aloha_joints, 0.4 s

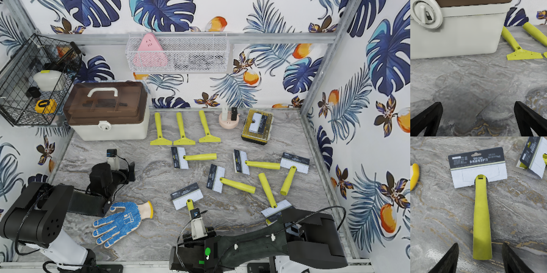R joints 88 86 39 -26 42 67, 123 -39 48, 67 19 -71, 26 -97 -1, 55. L joints -7 95 22 49 -5 -1, 391 269 59, 91 -3 -41, -4 -100 -2, 92. Camera -128 -61 883, 62 -1 -78, -1 -100 0
[-0.126, 1.652, 0.384, 0.847, -0.084, -0.019, 1.00, 1.533, 1.503, 0.681, -0.461, 0.741, 1.163, 0.60]

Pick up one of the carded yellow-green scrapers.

[-0.126, 1.652, 0.384, 0.847, -0.084, -0.019, 1.00, 1.508, 1.555, 0.628, -0.338, 0.742, 1.124, 0.59]
